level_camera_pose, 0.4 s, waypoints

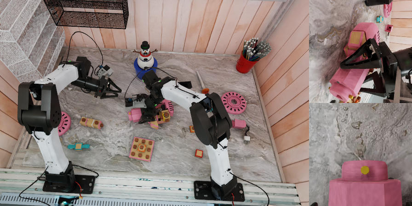R -58 802 404, -56 82 -15, -23 3 97, 83. L -155 726 473, 89 45 -6, 45 -89 -8, 43. Camera 853, 2 86 50, 100 -2 0
R486701351444582485477503597083 L461681368589545494545411492043

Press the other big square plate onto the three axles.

R492684342459591493490503599084 L461681368589546494545411492043
